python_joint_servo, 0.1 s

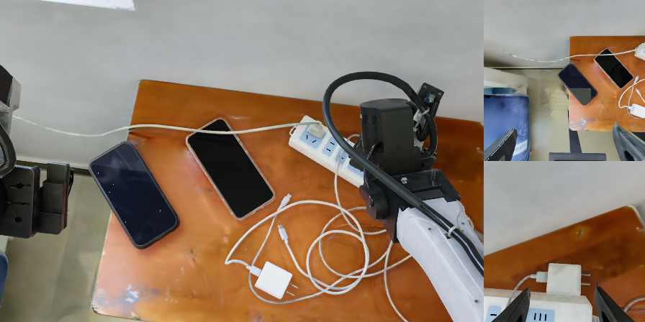R joints 17 108 68 -19 23 31, 447 -161 72, 57 -23 -79, -36 -93 1, 62. L joints 13 77 99 -84 5 12, 275 279 323, 48 3 -87, 0 -100 -3, 92. Camera 165 35 846, 28 4 -96, 13 -99 0
right.servo_j([0.290, 1.889, 1.189, -0.338, 0.400, 0.547])
right.gripper.move(0.062)
left.servo_j([0.228, 1.346, 1.734, -1.469, 0.094, 0.215])
left.gripper.move(0.092)

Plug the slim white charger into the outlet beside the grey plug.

right.servo_j([0.288, 1.929, 1.217, -0.318, 0.435, 0.575])
